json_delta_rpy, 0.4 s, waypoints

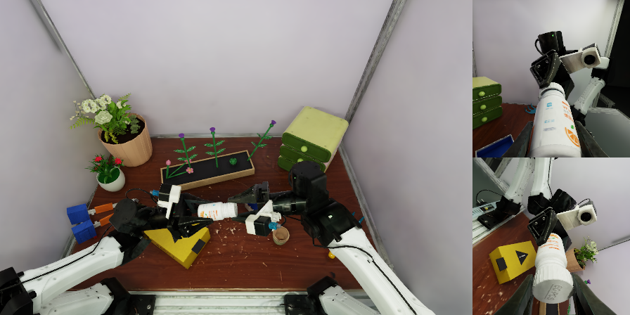R 164 -55 344, 0 98 -21, 61 17 77, 40. L 163 11 326, 1 -98 20, -99 2 11, 42. Camera -113 -69 877, 64 2 -77, 0 -100 -2

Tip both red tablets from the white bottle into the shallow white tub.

{"right": {"position": {"x": 1.1, "y": -34.8, "z": 6.7}, "rotation": {"roll": -0.2, "pitch": 0.1, "yaw": -0.3}, "grip": 0.33}, "left": {"position": {"x": -3.0, "y": 17.4, "z": -10.6}, "rotation": {"roll": -0.1, "pitch": 1.1, "yaw": 5.0}, "grip": 0.36}}
